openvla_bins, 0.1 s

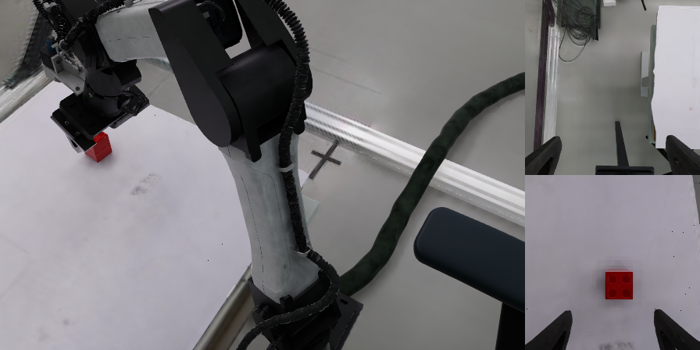R -245 -66 901, -33 41 85, 62 -58 53, 75. L -518 364 230, -40 43 81, 46 -67 58, 94. Camera 711, 1 -66 -75

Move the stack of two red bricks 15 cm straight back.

128 129 130 128 128 128 201 128 128 128 128 128 128 255
